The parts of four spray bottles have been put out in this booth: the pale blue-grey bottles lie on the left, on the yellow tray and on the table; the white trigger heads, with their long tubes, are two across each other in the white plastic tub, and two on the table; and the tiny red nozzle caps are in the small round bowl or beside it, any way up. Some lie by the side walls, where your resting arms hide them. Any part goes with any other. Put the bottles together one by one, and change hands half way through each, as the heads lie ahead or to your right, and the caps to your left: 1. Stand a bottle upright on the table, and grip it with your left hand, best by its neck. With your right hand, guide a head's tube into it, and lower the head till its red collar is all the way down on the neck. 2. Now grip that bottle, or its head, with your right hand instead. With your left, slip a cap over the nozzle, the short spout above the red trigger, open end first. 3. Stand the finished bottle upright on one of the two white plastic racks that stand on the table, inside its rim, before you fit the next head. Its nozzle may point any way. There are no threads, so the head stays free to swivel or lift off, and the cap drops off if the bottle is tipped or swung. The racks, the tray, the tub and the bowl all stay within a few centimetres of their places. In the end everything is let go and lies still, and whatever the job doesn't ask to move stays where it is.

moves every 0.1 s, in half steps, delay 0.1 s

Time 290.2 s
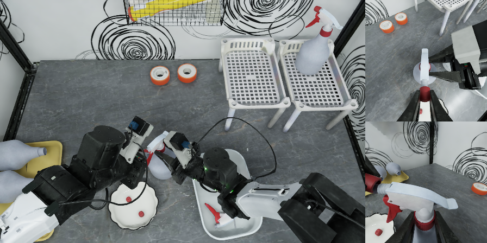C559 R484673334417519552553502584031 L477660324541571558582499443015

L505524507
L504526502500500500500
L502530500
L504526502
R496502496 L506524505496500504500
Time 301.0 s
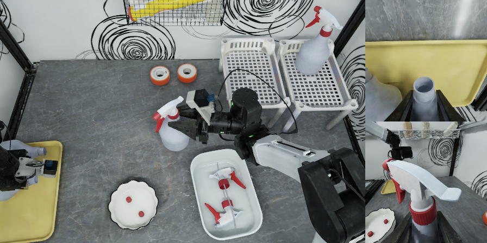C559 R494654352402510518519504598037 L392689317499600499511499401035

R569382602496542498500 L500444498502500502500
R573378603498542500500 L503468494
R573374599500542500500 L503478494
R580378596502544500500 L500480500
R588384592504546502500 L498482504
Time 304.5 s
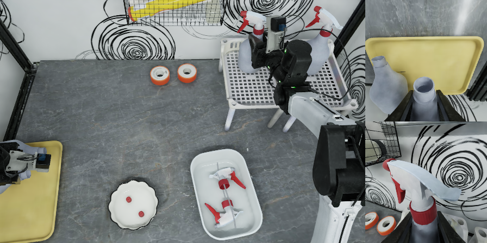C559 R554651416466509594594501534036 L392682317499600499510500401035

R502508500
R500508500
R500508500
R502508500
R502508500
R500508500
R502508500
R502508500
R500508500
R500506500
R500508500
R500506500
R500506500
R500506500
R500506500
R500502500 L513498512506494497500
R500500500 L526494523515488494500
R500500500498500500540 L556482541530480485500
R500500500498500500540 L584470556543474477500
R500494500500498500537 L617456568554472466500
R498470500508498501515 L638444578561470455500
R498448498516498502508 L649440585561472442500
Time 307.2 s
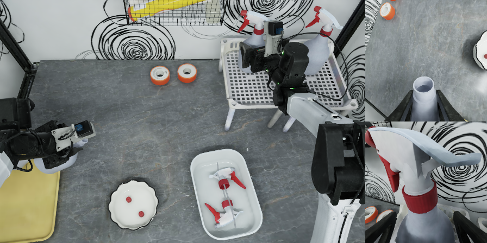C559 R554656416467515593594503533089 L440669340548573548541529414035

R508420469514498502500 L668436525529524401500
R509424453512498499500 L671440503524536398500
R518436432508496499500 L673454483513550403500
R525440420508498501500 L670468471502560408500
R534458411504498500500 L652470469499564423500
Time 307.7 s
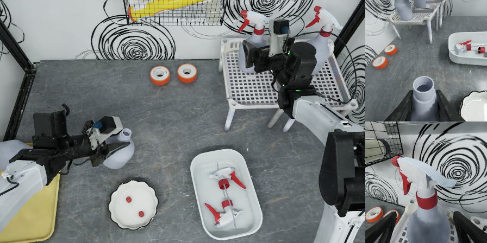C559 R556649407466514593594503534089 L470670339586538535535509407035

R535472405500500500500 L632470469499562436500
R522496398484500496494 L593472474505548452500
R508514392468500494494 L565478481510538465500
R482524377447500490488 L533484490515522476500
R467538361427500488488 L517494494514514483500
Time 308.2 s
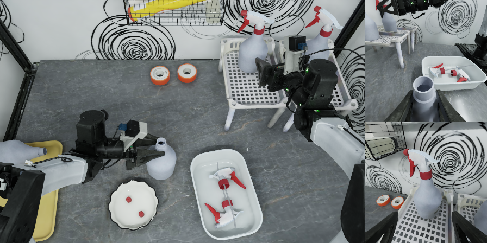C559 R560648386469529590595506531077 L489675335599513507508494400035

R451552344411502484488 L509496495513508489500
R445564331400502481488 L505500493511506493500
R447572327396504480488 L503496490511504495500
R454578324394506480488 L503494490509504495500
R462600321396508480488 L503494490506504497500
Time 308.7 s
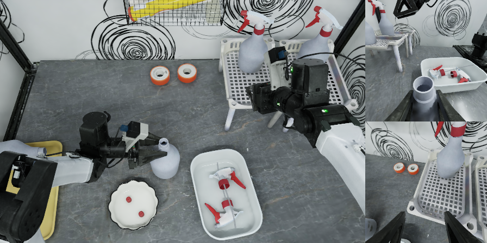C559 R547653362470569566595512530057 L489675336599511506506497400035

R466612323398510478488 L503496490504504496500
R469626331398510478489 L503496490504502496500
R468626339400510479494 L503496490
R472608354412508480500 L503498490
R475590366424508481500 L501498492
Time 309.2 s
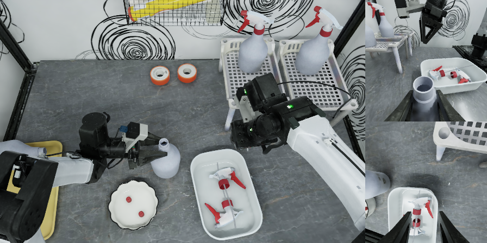C559 R536675334482597516597515521043 L489675335599509505506499400035

R483558399443506486500
R491540422457506489500
R500520446471506493500
R504508460478504496500
R506504468484502498500
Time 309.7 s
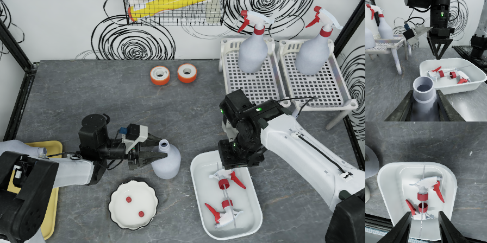C559 R533682324487599497598513516043 L490675334600508505505499400035

R505504472486502498500
R505504474486502496500
R505504474486500496500
R505504476488500497500
R502502484492500499500
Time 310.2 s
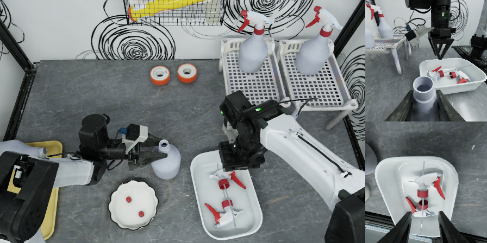C559 R534682322488599493598513515043 L490675334600509505505499400035

R501500490
R500500496
hold
hold
hold
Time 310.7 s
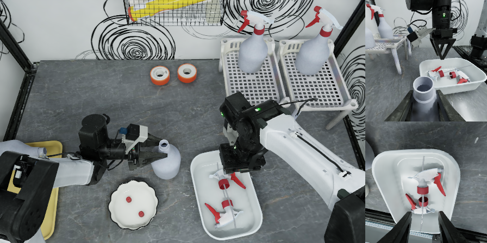C559 R534683320488599490598513514043 L490675334600509505505499400035

hold
R498508496495500493500 L500504502
R499514492489498489500 L500510502502500500500
R492524497484498484500 L500516502
R489522505484496482500 L500520502
R489518511488498483500 L500520502
R493512507492498485500 L500516502
R500508504493498487500 L500512502
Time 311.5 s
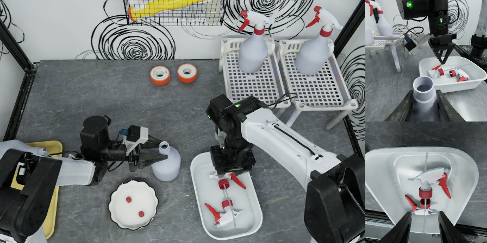C559 R530688320496598478598507516043 L490678334599509505505497400035

R504504504495498489500 L500508502
R501506506495498489500 L500508502
R499508506495498489500 L500510502502500500500
R497510506493498489500 L500512502
R502506504495498489500 L500510502
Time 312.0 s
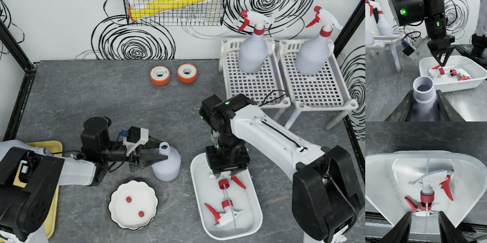C559 R529691320500597474598504517043 L490678334599509505505499400035

R504500504499500492500 L500510502
R508496503501500494500 L500510502
R508494503 L500510500
R507494505 L500508502
R507494505 L500508502
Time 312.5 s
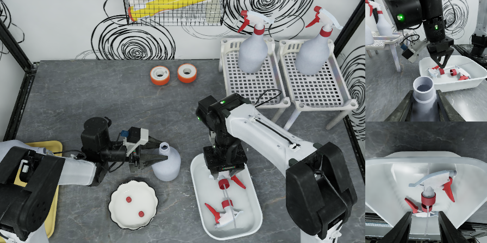C559 R528691320502596473599502517043 L490679334600508504505499400035

R506494505 L500508502
R504496502 L500508502
L500508504
L500508504
L500508504
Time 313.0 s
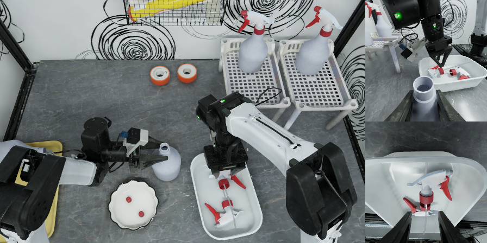C559 R529691321504596473599501517043 L490679334600508504504501400035

L500506504
L500506502
R498508502 L500506502
R498516504 L500506502
R500528500 L500506502
R500540498 L500506502
R503552492 L500504502
R503558488 L500504502
R501552490 L500504502
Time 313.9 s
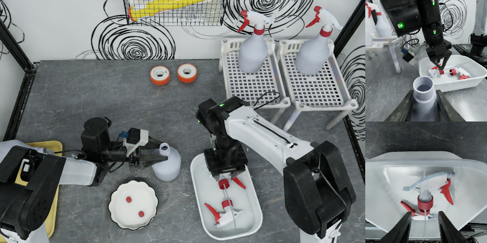C559 R530697319505596472599500517043 L490679334600508504504501400035

R499544494502500502500 L500504502
R496534498 L500504502
R496528498 L500504502
R496522498 L500504502
R496518496 L500504502
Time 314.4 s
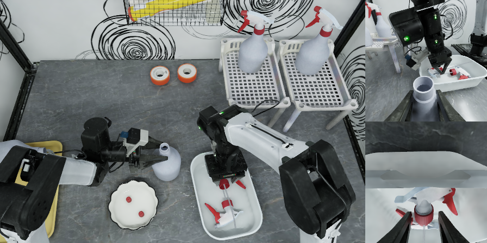C559 R530701318504596473599500517043 L490679334600508504504501400035

R498514496 L500504502
R499514494 L500504502
R499514494498500502494 L500504502
R499514494498500502494 L500504502
R499510494498500500488 L500506502
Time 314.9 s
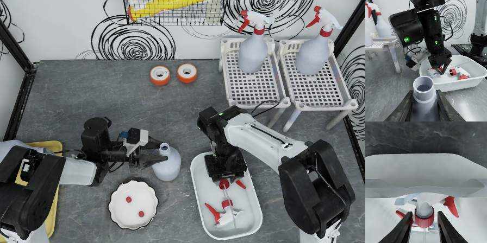C559 R530702318504596473599500517037 L490679334600508504504501400035

R498506498500500500488 L500504502
R500504496498500500488 L500504502
R500504496498500500488 L500504502
R500504496498500500494 L500504502
R500504496498500500494 L500504502
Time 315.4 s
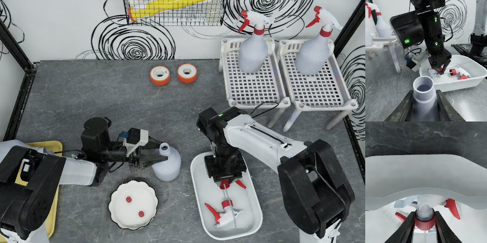C559 R530702318504596473599500517031 L490679334600508504504501400035

R505492491496500500494 L500504502
R508478485492500497504 L500504502
R508446487492500497500 L500504502
R507414489492500497500 L500504502
R502388496496500500500 L500504502
R497376506504500502500 L500506502
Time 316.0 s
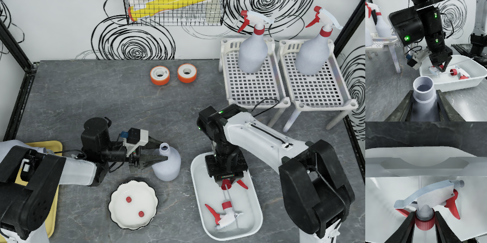C559 R530696318506595470599499516031 L490679334600508504504501400035

R500392504504500504500 L500504502
R502408498 L500504502
R505432494 L500504502
R504446496 L500506502
R504456498506500505500 L500504502
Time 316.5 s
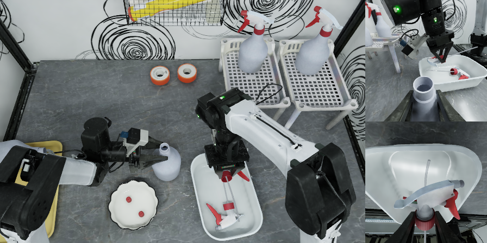C559 R530687318507595469599498516031 L490679334600508504504501400035

R502456502507500505500 L500504502
R500458504507500507500 L500506502
R500458504507500507500 L500504502
R500462504507500507500 L500504502
R500474502506498505500 L500504502
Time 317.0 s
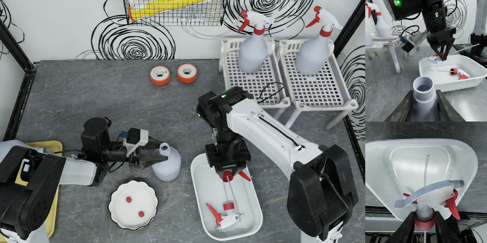C559 R530683319505596472599500517031 L490679334600508504504501400035

R500490500 L500504502
L500504502
R500506502 L500504502
R500506502 L500504502
R500506502 L500504502
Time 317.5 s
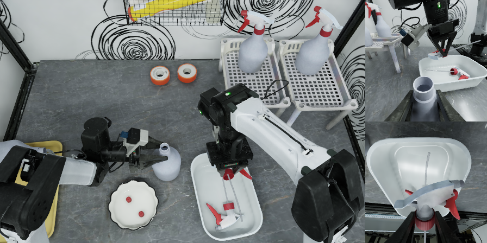C559 R530681318504596472598501518031 L490679334600508504504501400035

R500506502 L500504502
R500506502 L500504502
R500506502 L500506502
R498504502 L500504502
R500504502 L500504502
R500504502 L500504502
R498504502 L500504502
R498504502 L500504502
R500504502 L500504502
R500504502 L500504502
L500504502
L500504502
L500504502
R487494509507496509500 L500506502
R476488515514490520500 L500504502
R457464523530478538500 L500504502
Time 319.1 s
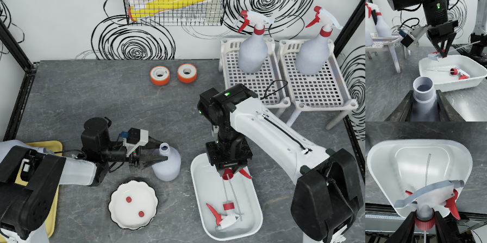C559 R529682319502596474598503519031 L490679334600508504504501400035

R443440528542468555500 L500504502
R428406528558458573500 L500506502
R416386533569450584500 L500504502
R409380536574446591500 L500504502
R405378540576444593500 L500504502
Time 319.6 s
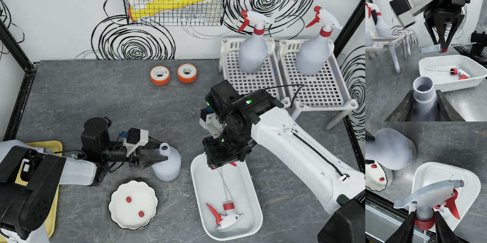C559 R518668323467594499584530545031 L490679334600508504504501400034

R403376543578444595500 L500506502
R401368543582442596500 L500504502
R403358539586442598500 L500504502
R405348536587442598500 L500506502
R412344528588444596500 L500506502
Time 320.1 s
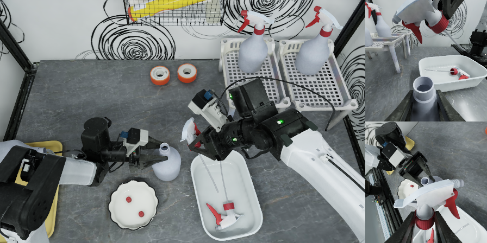C559 R504653330422561514546541579031 L490679334600508504504501400034

R419340521588444594500 L500504502
R430352512583448588500 L500504502
R439372509573450581500 L500504502
R453408503559460565500 L500506502
R466428498548468552500 L500506502
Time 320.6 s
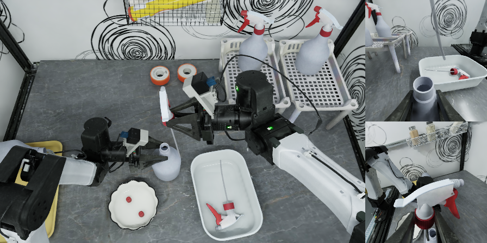C559 R490636337401512504506519598031 L490679334600508504504501400034

R481448488538478537500 L500504502
R492464483529484525500 L500504502
R500486482520490516500 L500504502
R502506484513494512500 L500504502
R502514486507498507500 L500504502
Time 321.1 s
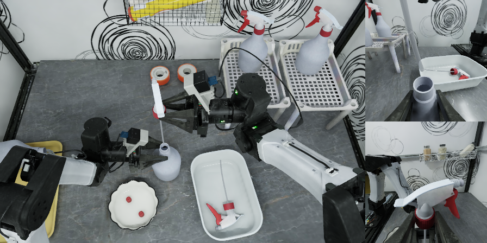C559 R487633337400498495495506600031 L490679334600508504504501400034

R501512490506498505500 L500504502
R501500492506500505500 L500504502
R501494492507500505500 L500504502
R501494492506500505500 L500504502
R501496492506500505500 L500504502
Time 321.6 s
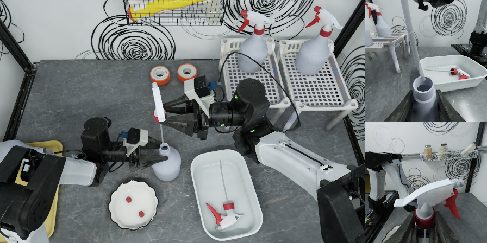C559 R487635336400497495495505600031 L490679334600508504504501400034

R501496494 L500504502
R501496494 L500506502
R501496494 L500504502
R500496496 L500504502
R498496496 L500504502
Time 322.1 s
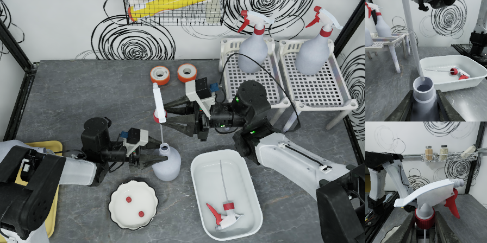C559 R488635336400496495495504600031 L490679334600508504504501400034

R498498498 L500506502
L500506502
L500504502
L500506502
L500504502
R502502500 L500504502
L500504502
R506506503496500500500 L500504502
R507508505 L500506502
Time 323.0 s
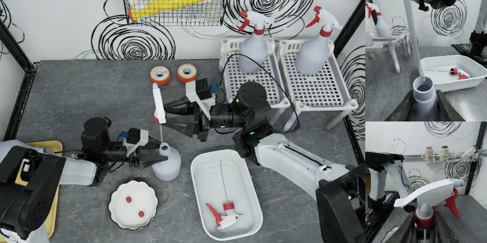C559 R488635335400496494494503600031 L490679334600508504504501400034

R509508505496500502500 L500504502
R509510507 L500506502
R509512507 L500504502
R509514507 L500504502
R509520505 L500504502
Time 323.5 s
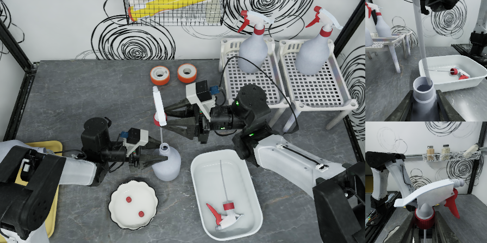C559 R488637335400495493492506600031 L490679334600508504504501400034

R507526505 L500506502
R507544505 L500504502
R506556503 L500504502
R506570499506502501500 L500504502
R505578494512502501500 L500504502
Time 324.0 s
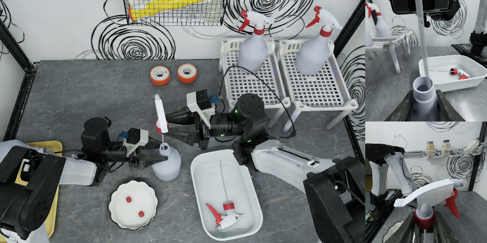C559 R488645334400495493492505600031 L490679334600508504504501400034

R501590492522502498500 L500504502
R499614494527504493500 L502504502
R496630498522506486500 L504504500
R494606495527504489500 L504504500
R496556498530504497500 L504504500
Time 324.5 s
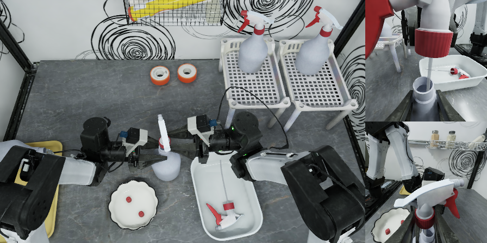C559 R489662331400498492493492599031 L489679334600508504504501400034

R498544502524502499500 L502504500
R500538504514502500500 L502504500
R500532504510502501500 L502504502
R500520502508502501500 L502504502
R500512502506500501500 L502504502
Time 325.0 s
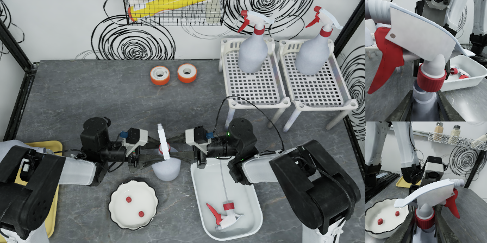C559 R489669331400499493493483598031 L489679334600508504504501400034

R500510500 L502504502
R500510502 L502504502
R500510502 L502504502
R500510502 L502504500
R500510502 L502504502
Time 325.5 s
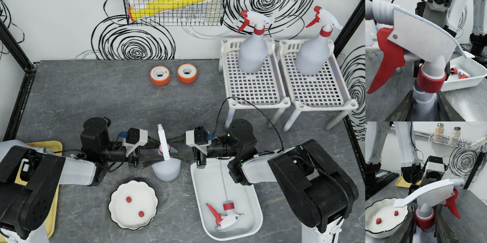C559 R489669331400499493493482598031 L489679334600508504504501400034

R500510502 L502504502
R500510502 L502504502
R500510502 L502504502
R500508502 L502504502
R500508502 L502504502
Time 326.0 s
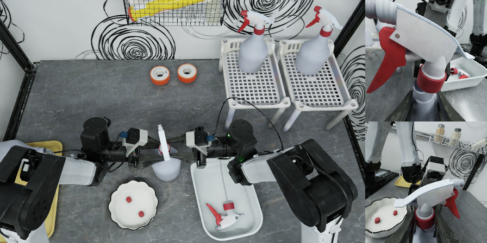C559 R489669331400499493493480598031 L489679334600508504504501400034

R500508502 L502504502
R500508502 L502504502
R500508502 L502504502
R500508502 L502504502
R500508502 L502504502
R500506500 L502504502
R500506500 L502504502
R502506500 L502504502
R502506500 L502504502
R502506500 L502504502
R500504500 L502504502
R500504500 L502504502
R492502513495504489500 L502504502
R483500524494504481500 L502504502
R486502531492506483500 L504504500
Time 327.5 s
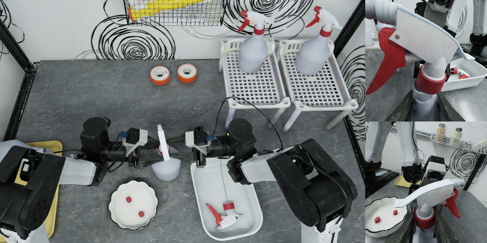C559 R487669332400501491491480598031 L489679334600508504504501400034

R495502530491506487500 L504504500
R499502526491508493500 L504504498
R500490522496506500500 L504504498
R500486520496508502500 L504504498
R500486520496508504500 L504504498
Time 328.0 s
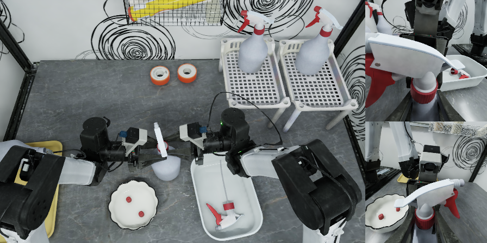C559 R487672333401507490490491599031 L489679334600508504504500400034

R498486518493508505500 L504504498
R498484518493508505500 L504504498
R500484518495508506500 L504504498
R500484518495508506500 L504504498
R500484516495508506500 L504504498
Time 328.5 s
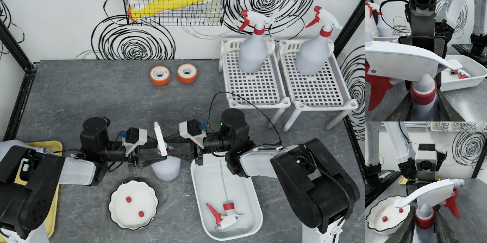C559 R487672334401507490490500599031 L489679334600508504504500400034

R502486516493508507500 L504504498
R502488514495508507500 L504504498
R503490510495508506500 L504504498
R503494508495508506500 L504504498
R502498504495508506500 L504504498
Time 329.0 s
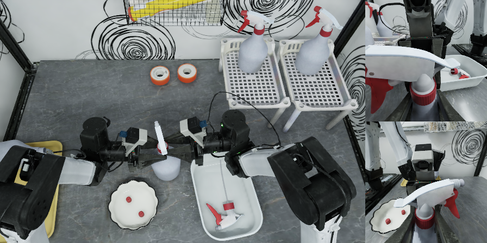C559 R487672334401505489490506599031 L489679334600508504504500400034

R502500500498508504500 L504504498
R502502498500508504500 L504504498
R502504498500508502500 L504504498
R502504498498508502500 L504504500
R502504498498506500500 L504504500
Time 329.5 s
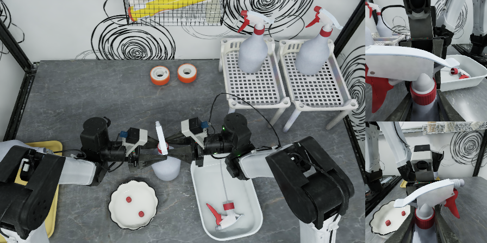C559 R487672334400503492492506599031 L489679334600508504504501400034

R502504498 L504504500
L504504500
L504504500
L504504500
L504504500
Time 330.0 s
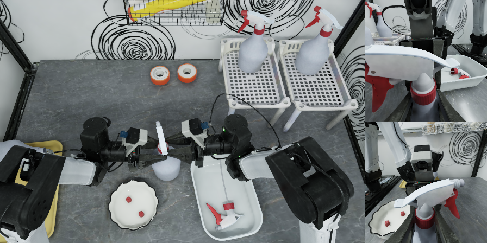C559 R487672334400502492493506600031 L489679334600508504504501400034

L504504500
L504504500
R500502500498500500514 L504504500
R500500500498498500511 L504504500
R500498500500498500507 L504504500
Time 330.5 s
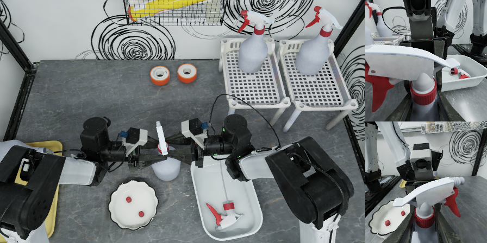C559 R487674333400504492493508599042 L489679334600508504504501400034

R500490502 L504504500
R508488503504502502500 L504504500
R516486502506506503500 L504504498
R536490498504510500500 L503498510500486500500
R555492494502516500500 L502494520502474500500
R565494493501516494500 L497494526500450500500
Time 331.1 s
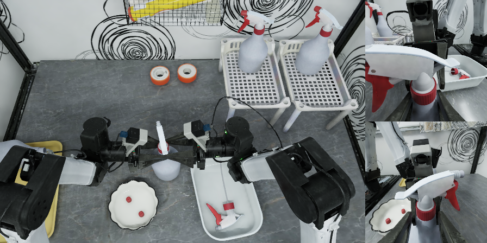C559 R492678332400506497498514599042 L489679334599508507507501400034

R563476497509512495500 L492490531500430500500
R546440505523504493500 L484490532498410500500
R532428506529494489500 L476490537496396500500
R520428502530484481500 L468492537494388497500
R514430502529478477500 L462496536494384497500
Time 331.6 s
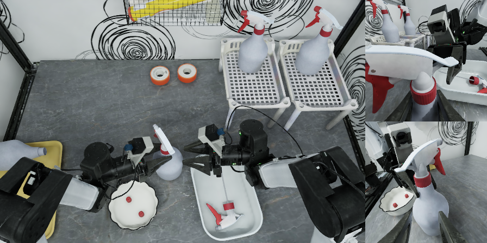C559 R501680331402520501505520598042 L491679334587509548548503413034

R513426506529476475505 L454498533494384495500
R516426500527474473505 L446500530494384495500
R516430500525474475505 L443502524494384497500
R516430502525478477500 L440506517494384497500
R514440502522482484500 L444508516494386497500
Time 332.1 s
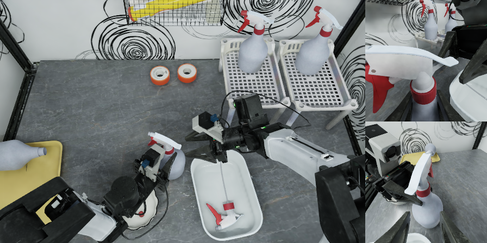C559 R503671334409540490494510599048 L491679335538509592592503462034

R512452503519486490500 L448510512496390498500
R507466505517490496500 L455508509498402498500
R503468508516494502500 L462508502498414498500
R501464512517496506500 L466508500498434498500
R498458518521498508500 L470508499498452500500
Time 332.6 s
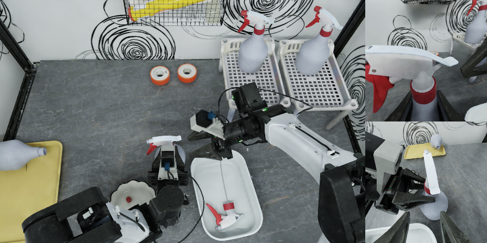C559 R505671332413546485490513599048 L490679337491509599600501509034

R496454522521498510500 L474508497500472500500
R495454524523498511500 L478506496500484500500
R494454521521498510500 L482506496500490502500
R494464513517498510500 L486506496498494502500
R495472506511498507500 L490506497498496502523
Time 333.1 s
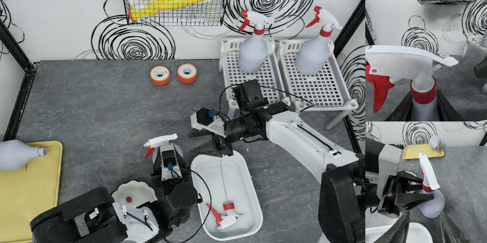C559 R505669335412546488490507599048 L488679337480508598598499520034

R498476502507498507500 L492506499498496504523
R498480500505498507500 L494504499498498502514
R498484498 L500496500
R498490498 L502494500
L502494500
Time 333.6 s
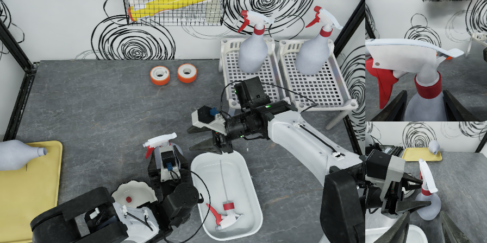C559 R504665335411544489489502599048 L487680336478509597598501522056

L500482498
L500472496
L499470488500500500500
L500474480500498498500
L510466463503500494500
